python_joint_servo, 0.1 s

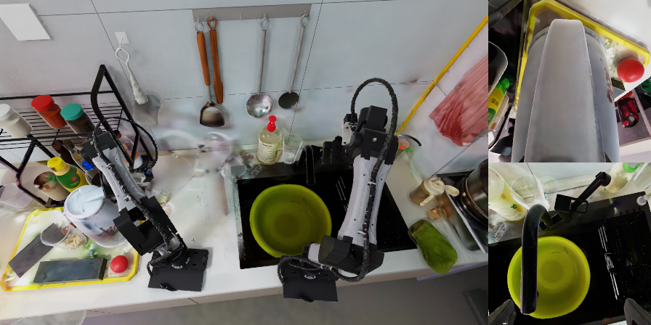R joints -14 76 99 -84 -6 -11, 271 -279 328, 49 -1 -87, -3 -100 0, 93. L joints 41 79 81 -87 -22 99, 131 430 232, -19 33 -93, -84 -54 -2, 33. Camera -194 -8 957, 56 3 -83, 7 -100 1
right.servo_j([-0.239, 1.323, 1.722, -1.466, -0.101, -0.187])
right.gripper.move(0.093)
left.servo_j([0.719, 1.377, 1.412, -1.525, -0.383, 1.733])
left.gripper.move(0.033)

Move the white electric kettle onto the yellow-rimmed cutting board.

left.servo_j([0.729, 1.349, 1.369, -1.434, -0.518, 1.743])
left.gripper.move(0.000)
